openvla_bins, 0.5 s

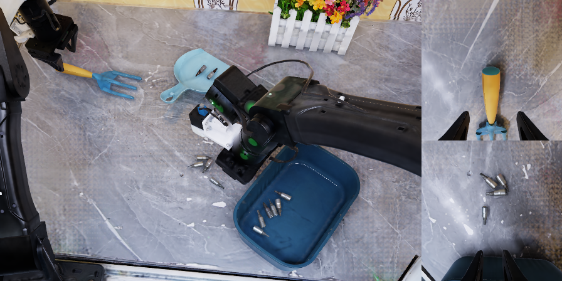R 45 48 719, -21 38 90, 58 -69 43, 22. L -345 -196 908, 5 43 90, 32 -86 40, 55. Camera 726, -1 -53 -85

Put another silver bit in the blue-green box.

114 141 156 127 133 131 63 128 128 128 128 128 128 155
